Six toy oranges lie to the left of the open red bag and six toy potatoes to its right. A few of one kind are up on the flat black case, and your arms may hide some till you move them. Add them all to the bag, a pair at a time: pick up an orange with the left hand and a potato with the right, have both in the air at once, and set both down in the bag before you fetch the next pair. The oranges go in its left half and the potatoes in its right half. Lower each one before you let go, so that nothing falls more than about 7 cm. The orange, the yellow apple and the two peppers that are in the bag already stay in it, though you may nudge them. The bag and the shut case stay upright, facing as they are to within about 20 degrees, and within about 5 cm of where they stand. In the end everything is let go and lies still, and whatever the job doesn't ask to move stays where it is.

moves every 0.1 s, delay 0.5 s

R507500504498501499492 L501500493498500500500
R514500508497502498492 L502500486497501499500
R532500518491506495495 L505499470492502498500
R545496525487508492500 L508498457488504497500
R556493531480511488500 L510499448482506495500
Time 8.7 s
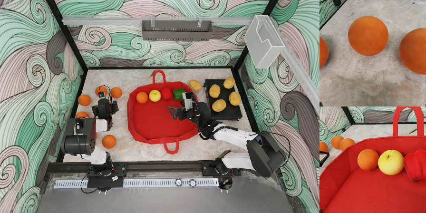C558 R523695375433529569574534558096 L419720393469548582594506532095

R561498531473513484500 L512506443476507494500
R562509527465514481500 L513514437469508494500
R564523522458515478500 L513515434465509493500
R568530517454517477500 L514508430463510493500
R572529514454518477500 L515503425461511492500
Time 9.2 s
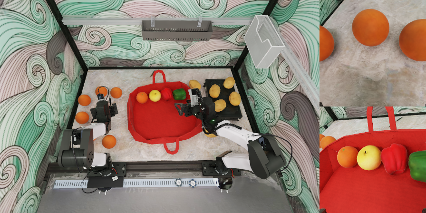C558 R538695385445541573583535543089 L420716384472553580595506530095

R575525512456518477500 L519501417460512492500
R576521511458517478500 L520500410459513491500
R568518505465514482500 L521498414464511492500
R560514500470510485500 L520496420470509493500
R543511490478505490500 L517497438479506495500
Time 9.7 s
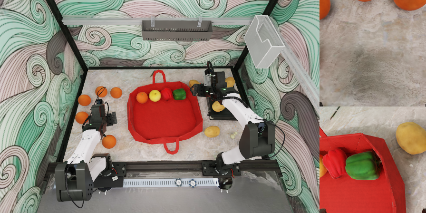C558 R563694404475578558596526507089 L425715363484578560598506518095

R529507490485502493500 L514497454486505497500
R515505486489500496500 L508497471491502498500
R507503490493499497500 L504496483495500498500
R503503493495498498500 L502495491497499499500
R502504495496498498500 L502494495
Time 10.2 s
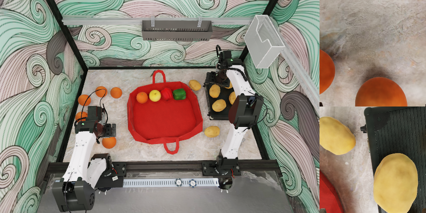C558 R589698416501595530598505482089 L431713337496595529600503506095

R502504496496499499500 L502494497
R502503497496499499500 L501494497
R501503498497499499500 L501495498
R501502498 L501498498
L501499498
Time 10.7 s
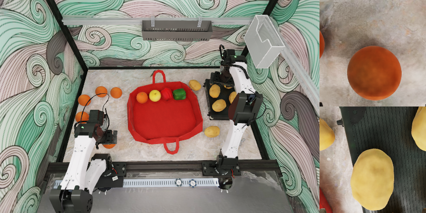C558 R593698414503597524598501481089 L433713331497597523600502503095

hold
hold
hold
hold
hold
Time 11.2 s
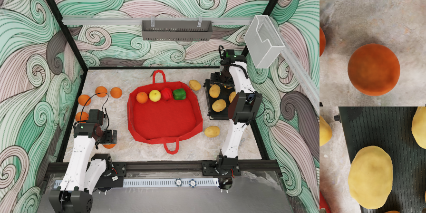C558 R593699413504598521598499482089 L433712330498597523600502504095

R499508501 L500508503
R498516502 L499516504
R499533504499501500500 L499534508499501500500
R499544509 L499550510
R500543513 L499551512
R500541517503502500500 L499545516
R500529517504501500500 L498530517504501500500
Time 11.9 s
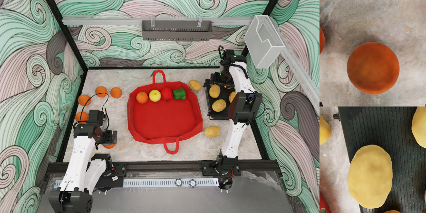C558 R593701412504598519598499482089 L433712330498597523600501504095

R500520515504501500500 L498522515505501500500
R500510510504501500460 L498513511504501500460
R500506508503501500460 L498509506503501500460
R499505505502501500460 L498507502501501500460
R499504503501501500460 L498508499500501501460
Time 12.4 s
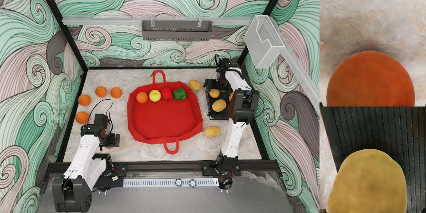C558 R593717413504599516598498482089 L433729332498598518600501503095

R499504502501501500460 L499508498499501501460
R499505502501501500460 L499508497499501501460
R499498502 L498498497
R499493501 L499489496
R495478499 L504472491
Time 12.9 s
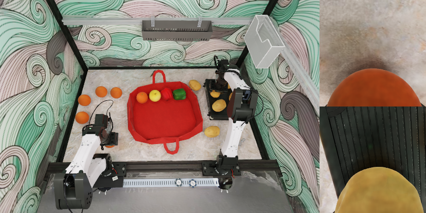C558 R593719415505598518598499482059 L433730335499597523600500503072

R492464498 L509456487
R477456494501502501490 L529446492503499497490
R462457487500503500490 L545447492504496495490
R448465477500507500490 L559455496506493491490
R441463473502512499490 L563459504509487489490
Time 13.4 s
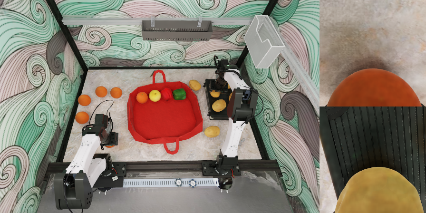C558 R593718415505598518598499482059 L433729334499598521600500503072

R449464475506516499490 L558468513508482490490
R459470477507518498490 L555472520508480492490
R476480482505517498490 L541478523507481494490
R487486487504515498490 L530482522507485495490
R497488491503511499490 L514486516507489496490
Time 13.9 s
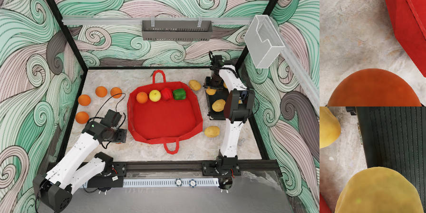C558 R578709413506598517598497480059 L455708333512595530599491489072

R501488493503507499490 L505488512506492498490
R502486495503505499490 L502490509505494499490
R502485495503503500490 L501491508505496500490
R501485495503502500490 L501491507505497500490
R500485495 L501492507504497500490
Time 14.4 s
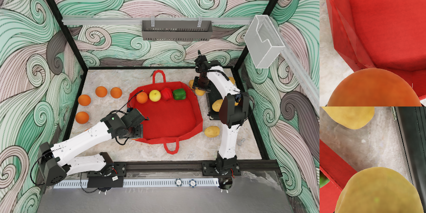C558 R565705407511597520594496467059 L472704338512593533599486501072

R500486496 L500493506504498500490
R500491497 L499496504
R500497498 L499499502
hold
hold
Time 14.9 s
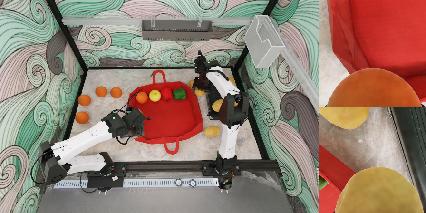C558 R566703407512597521593497463059 L473702339512592536599485505072

hold
hold
R493501498500501500490 L508500502499500500490
R486501496500502499490 L515500504497500501490
R468502489502508499490 L534503509493499504490
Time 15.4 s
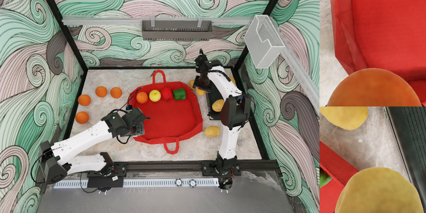C558 R566701406512597523593497462059 L472701340511592538599486506072

R454504484503514499490 L548506514489498507490
R449517482504520498490 L560516516485497510490
R451529482505525498490 L562525515482496511490
R468549488505527497490 L550538508485496508490
R481563497505527497490 L537548502489497505490
R493567505504521498490 L517551495492498503490
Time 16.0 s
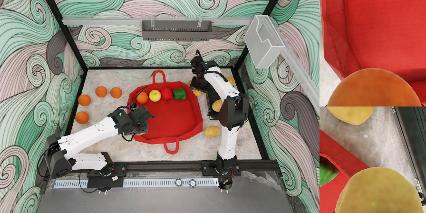C558 R557701403514596524591497459059 L482701344507594534599490506072

R498562510505515499490 L510550495495498501490
R499549512505509500490 L503546495496499500490
R498539512505505500490 L499543494496499501490
R497530512504503500490 L498534494496499501490
R498525509503502499490 L498526494496500500490
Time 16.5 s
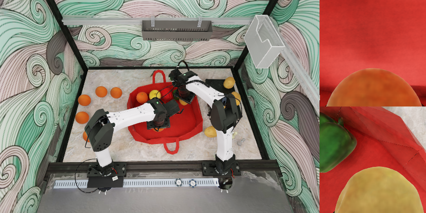C558 R542716394523595522579495439059 L503715351497597523600501509072

R499519507501501499517 L496519493496500501514
R501515504500500498517 L495515492495500502513
R501514503499500498515 L493513491495500503511
R502514501 L492513490494500503500
R503514501 L491513490494500504500
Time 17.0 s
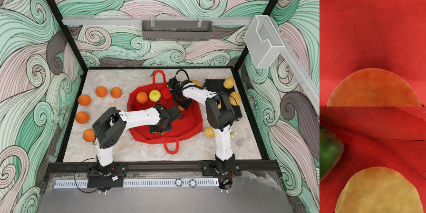C558 R542728396524594525574499433059 L505727352498597523599499511072

R503514500498500497500 L491513490494500504500
R503512500 L491512490495500504500
R502508500 L492508492496500503500
R501503500 L496504496
L498501498
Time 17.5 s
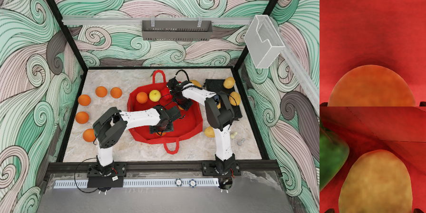C558 R542729397523594526574500433073 L506727352500597524599498510084

L498500499
L498500499
L498500500
hold
hold
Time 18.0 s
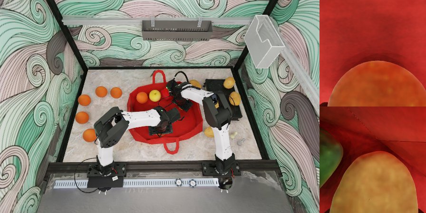C558 R542732397526593525574497433073 L505730350498598520599500510084

hold
hold
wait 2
R500493500 L500491501
R500487500 L500483500
R500468500 L500461501
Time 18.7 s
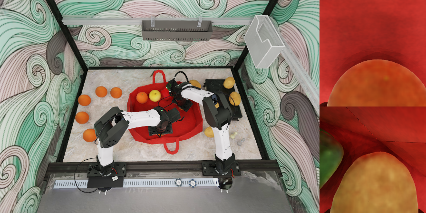C558 R542732397526593525574497433073 L504730350497598519599501510084

R499450502 L503440503
R505434503502499502500 L488433502502500497500
R513426500502497502500 L468434499502501497500
R534429495500492502515 L439449493501502499512
R550435494500489503515 L423463493500504500512
R565450493499485503508 L414480490498506501507
R570464492498481504500 L416486490498509500500
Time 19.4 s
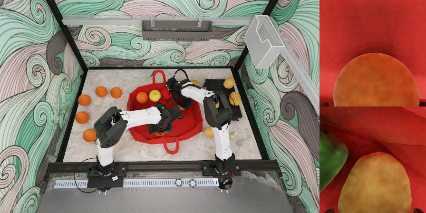C558 R541724399526593525574497433073 L505720350496598519599502510084

R567478492498476504500 L420491491499511499500
R563484496499473505500 L423494491500513499500
R560486500502470507500 L424497492500515499500
R558486504504469507500 L425500492500517499500
R558487505505469507500 L428503493500518499500
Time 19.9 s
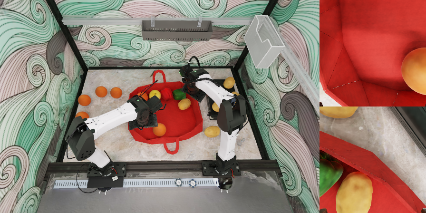C558 R562704397523594527580498439088 L475706348496598518599502513095

R557488506506469507500 L431505493501520499500
R555490505506471507500 L433507495502521499500
R555490506507473506500 L432508497503522498500
R546490509507477505500 L439509502505522499500
R538491510506481504500 L446510507506521500500
